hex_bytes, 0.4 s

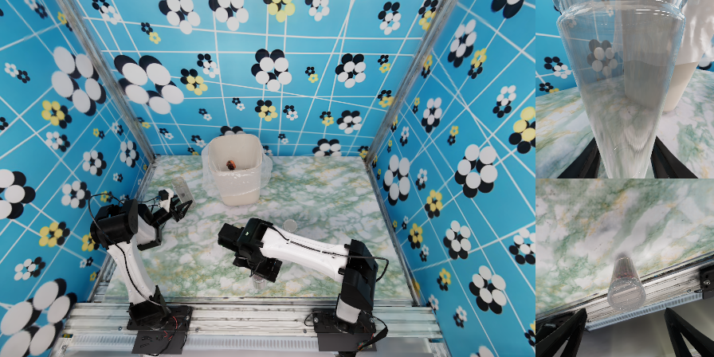R -27 752 225, 2 100 -2, 92 -3 -39, 92. L -351 826 541, 65 6 75, 76 -4 -65, 54. Camera 899, 0 78 62, 100 0 0

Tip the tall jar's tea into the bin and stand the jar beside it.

8038078067F88028020147B97FE8038007F77FE7D9
